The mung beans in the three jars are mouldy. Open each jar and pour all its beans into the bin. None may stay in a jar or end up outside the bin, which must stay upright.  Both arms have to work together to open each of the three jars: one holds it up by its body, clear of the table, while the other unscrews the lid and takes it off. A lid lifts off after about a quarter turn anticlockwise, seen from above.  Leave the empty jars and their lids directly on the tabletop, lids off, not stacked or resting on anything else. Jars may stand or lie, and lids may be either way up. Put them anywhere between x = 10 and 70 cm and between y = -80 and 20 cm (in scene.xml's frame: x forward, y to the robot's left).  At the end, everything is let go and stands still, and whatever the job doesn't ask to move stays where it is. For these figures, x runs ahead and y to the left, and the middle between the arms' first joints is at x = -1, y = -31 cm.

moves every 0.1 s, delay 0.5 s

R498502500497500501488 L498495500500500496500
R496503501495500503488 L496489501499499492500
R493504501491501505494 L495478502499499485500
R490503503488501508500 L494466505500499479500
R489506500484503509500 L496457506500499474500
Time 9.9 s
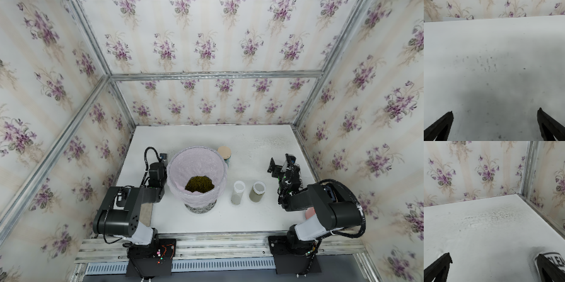C550 R596691378522517596597505477094 L444703377502548588600502497093

R489512496480504510500 L500457504498500472500
R489516491477504510500 L504459499496501470500
R490518487475505510500 L506460496495502469500
R490515483474505510500 L508459492494502469500
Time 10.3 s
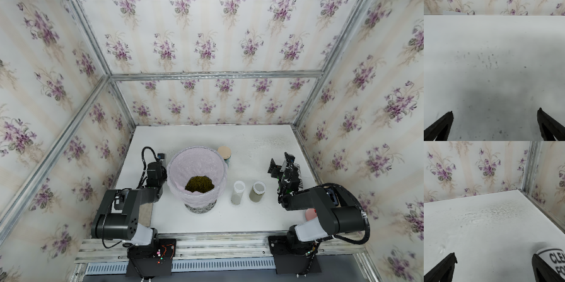C550 R594692378520523595597507478083 L441700377504550587600492499093

R489512479474505510500 L511456490494502469500
R488508474473506510500 L514453487494502469500
R487506471473506510500 L515452485494502469500
R491507475479505507500 L512465488495502477500
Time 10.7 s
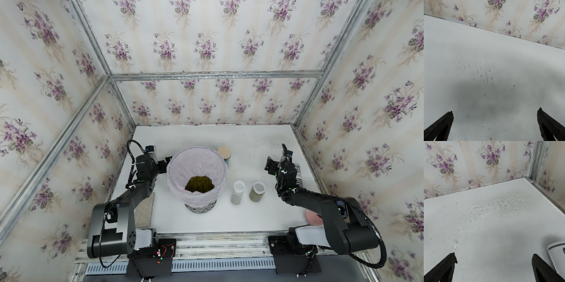C550 R589692378517540590596513476083 L438686379514547587594467502093

R491506471479505507500 L512466486495502478500
R489503467477504507500 L512464484494502477500
R488497474482503507500 L510465486496502480500
R487493472482504507500 L511457485497502480500
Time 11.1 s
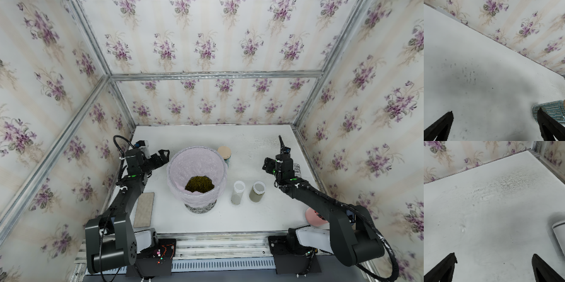C550 R583691373514562577594516470083 L440671376528545585579439506093

R487495467480505507500 L513456482497502478500
R488495470481504506500 L511461483497502480500
R488493468481505506500 L512458481497502480500
R488496464478505506500 L513457479496503479500
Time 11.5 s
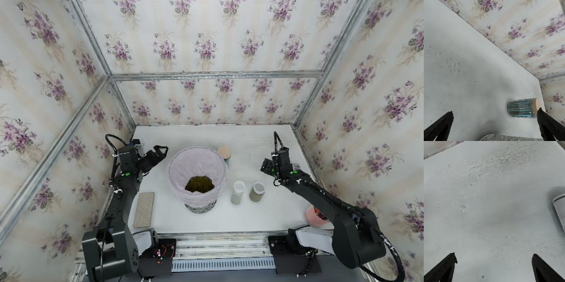C550 R580691368512574566592516465083 L441664373535543583567427510093

R489497467479504505500 L512460481496503481500
R488495466479504505500 L513457478497503480500
R488494463478505505500 L514457476496503479500
R490495468482504504500 L512465479496503482500
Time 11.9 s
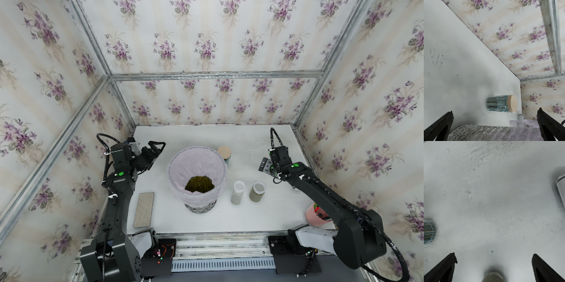C550 R575688361507584554590517461083 L443654369543539582553416512093

R490494468482504503500 L513464479496503483500
R491496468482504503500 L513466479496503483500
R492496473485504502500 L511471482497503486500
R494496475486504502500 L510472482498503488500
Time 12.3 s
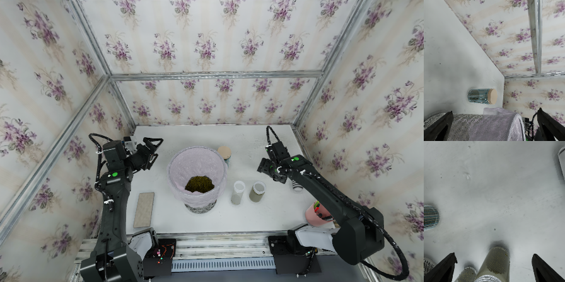C550 R569684352502593537588516455083 L445643363550533580535408516093

R495496477487504501500 L510475483498503489500
R495496480488503501500 L509476484498502490500
R497497484490502500500 L508480487500502492500
R498498485491502500500 L507481488500502494500
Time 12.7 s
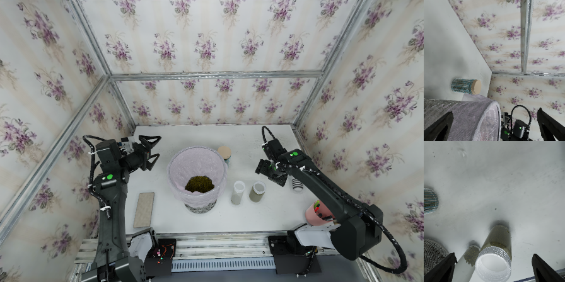C550 R566682347499596527587514452083 L447636359555529578522405520093

R498498486492502500500 L506483489500502494500
R497497486493502500500 L506482489500502495500
R497497487493502500500 L506482489501502495500
R498498490494501499500 L506483490502502497500
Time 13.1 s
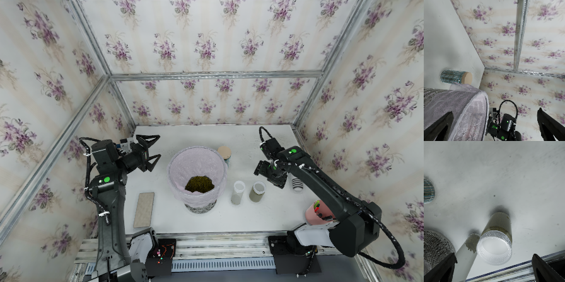C550 R564681342497598518585512449083 L449632356558527577513404523093

R499498490494502499500 L505484490502502497500
R499498489494501499500 L505484490501502496500
R499497490494501499500 L505485491502502497500
R500498492495501499500 L505486493502502498500
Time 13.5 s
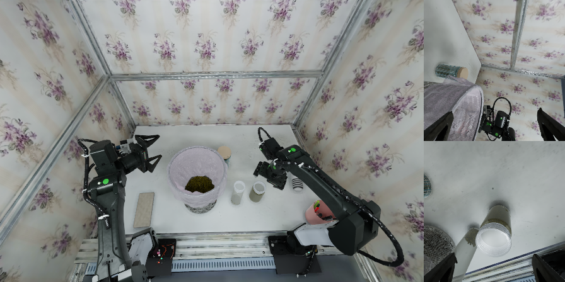C550 R563680340496599514585511448083 L450630354560525576509404525093

R501499493496501499500 L504488494503502499500
R501499494496501499500 L503488495503502499500
R502499494497501498500 L503489495503502500500
R502499494497501498500 L503489495503502500500
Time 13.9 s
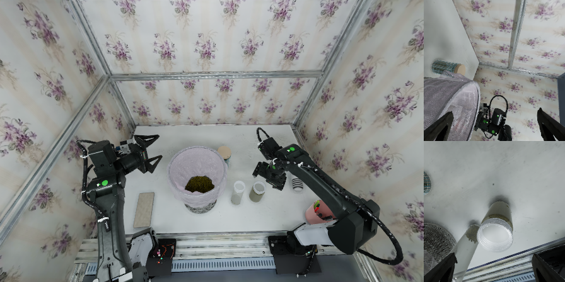C550 R562680339495599512584510447083 L451628353561524576505404527093

R502499494497501498500 L503489495503502500500
R502499494497501498500 L503489495503502500500
R502499494497501498500 L503489495503502500500
R502499495497501498500 L502489496503501500500
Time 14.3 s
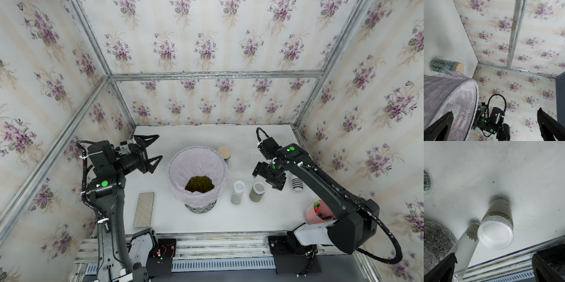C550 R561680339495599511584510447083 L451628352561524575504404527093

R503499495497501498500 L502489496503501500500
R503499495497501498500 L502491496
R503499495497501498500 L502492496
R503499495497501498500 L502492497
R503499495497501498500 L502492497
R502499496498501498500 L502493497
R502500497 L501493497
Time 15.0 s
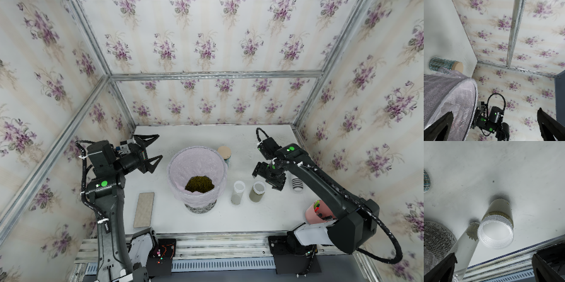C550 R561680338495599511584510447083 L451627352562523575504404526093

R501500498 L501493497
L502493497
L502493497
L502493497
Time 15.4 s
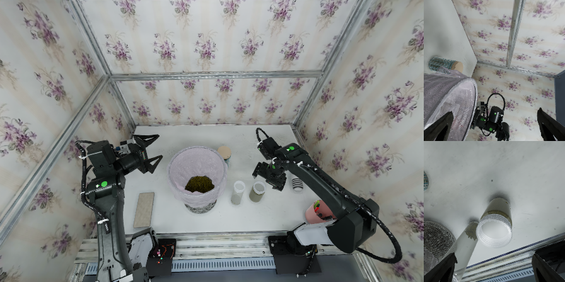C550 R561680338495599509584509446083 L451627352561523575504404526093

L502493497
L502493497
L502493497
L502493498
L501495498
L500497499
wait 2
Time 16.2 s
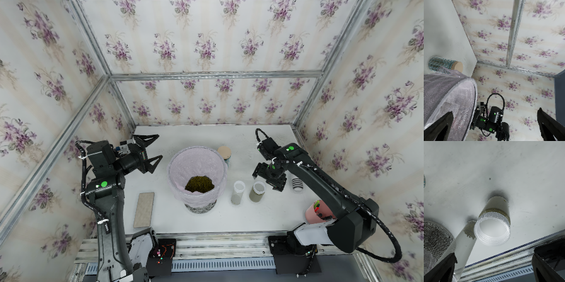C550 R561680337496600508584508446083 L451627351562523575504403526093

hold
hold
hold
hold
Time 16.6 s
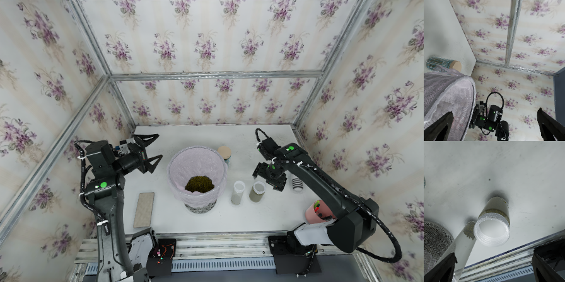C550 R562679337497600509584508446083 L452625351562522575504403524093

hold
R498511500498500499500
R496520500496500499500
R496520500496500499500
R496523500496500498500
R496521500497500499500
R496521500497500499500
R498520500497500499500
R499517500497500499500
R500516499
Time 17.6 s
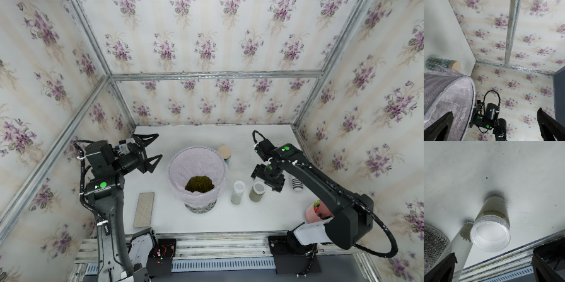C550 R561684337499600504584503446083 L452625351562522575504403524093

R500514499
R500514498497500499500
R500514499497500499500
R500513498
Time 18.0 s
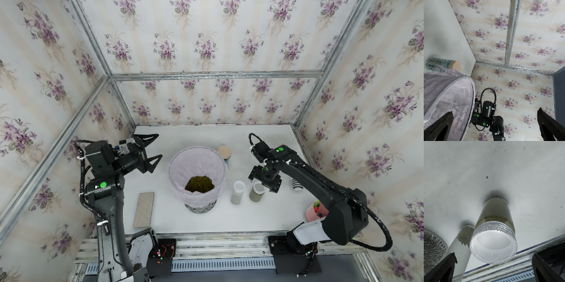C550 R560689338500600502584501446083 L452625351562522575504403524093

R501511497
R501509497
R501508497
R501507497
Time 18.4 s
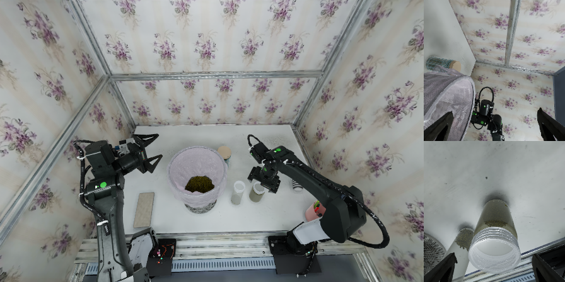C550 R559691338501600501584500446083 L452625351562522575504403524093

R501507496
R501506496
R501505496
R501504497
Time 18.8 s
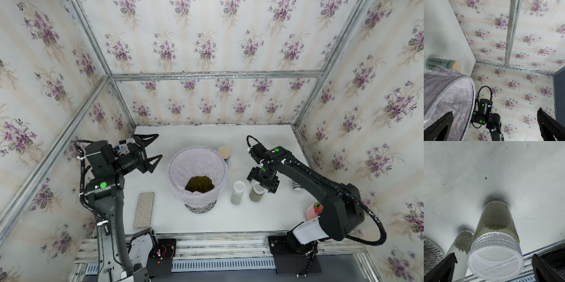C550 R559693338501600501584500446083 L452625351562522575505403524093

R501504497
R500503497
R500503498
R500503498
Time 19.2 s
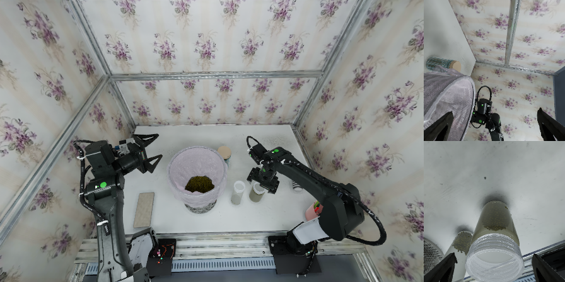C550 R559693338501600500584499446083 L452625351562522575505403524093

R501503498
R501503498
R501503498
R501503498
R501503498
R501503498
R500503499
R500502499
hold
R500501500
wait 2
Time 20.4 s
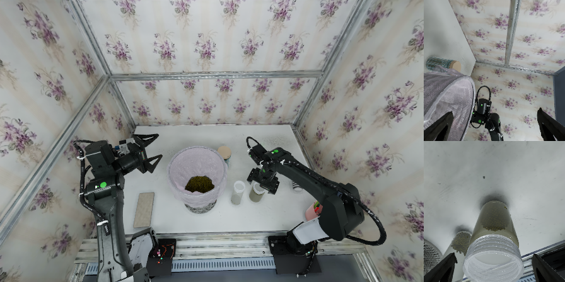C550 R560694338501600500584499446083 L452625351562522575505403524093

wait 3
R499501499499500500460
R499500499499500500460
R500500500499500500476
R500500500499500500484
R500500499499500500484
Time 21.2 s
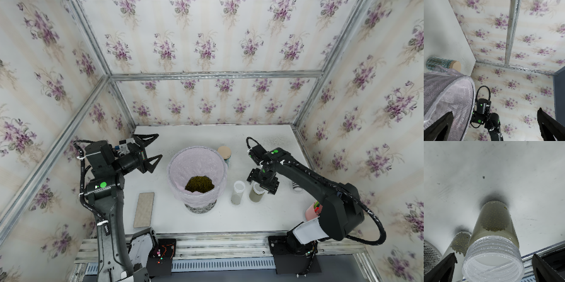C550 R560694338501600500584499446083 L452625351562522575505403524093

R500500499499500500484
R499486501503500502490
R499471503506500503490
R495458508510500507490
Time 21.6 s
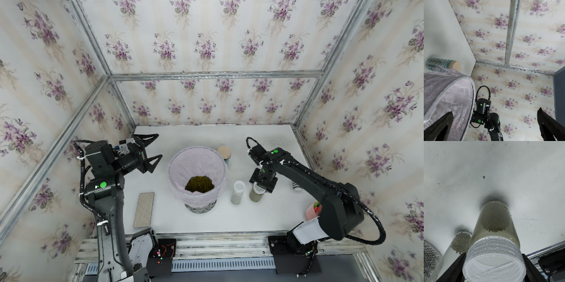C550 R560695338501600499584499446057 L452625351562522575505403524093

R492447513513499510490
R490444515515499512490
R493458510511499509490
R491461509510498509490
R489459510511498509490
R486450515514498512490
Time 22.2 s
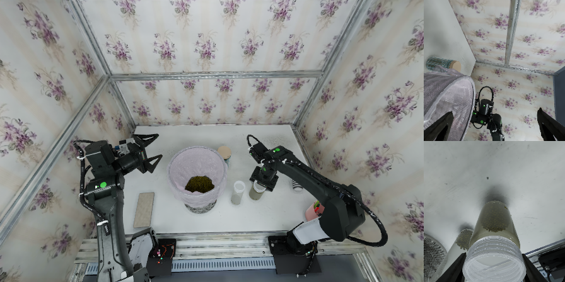C550 R558687340497600505584505446057 L452625351562522575505403524093

R488458513513498510490
R488457512513498511490
R487455512514498511490
R483447516517497513490
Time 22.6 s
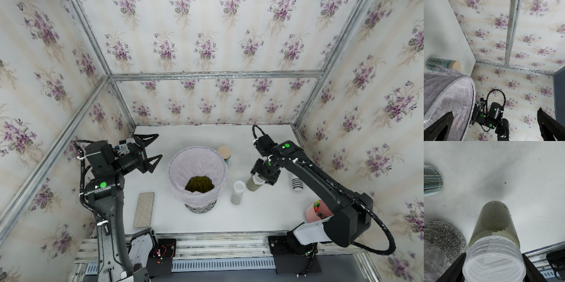C550 R556677343490599514584516447057 L452625351562522575505403524093

R487455513515497511490
R486455513515497512490
R484452514516497513490
R480443518519497515490
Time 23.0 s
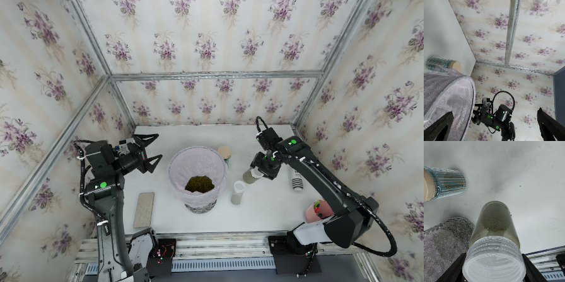C550 R552667347481596523582528450057 L452625351562522575505403524093

R483451516517497513490
R483451516516497513490
R481449515516497513490
R478442518518497515490
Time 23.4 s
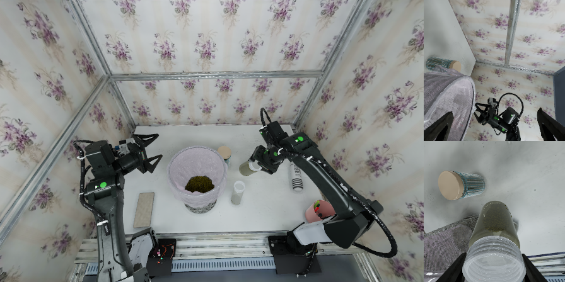C550 R548658350474591531580538454057 L452625351562522575505403524093

R482452515516498513490
R480453515516497514490
R478450514516497514490
R474440516519496516490
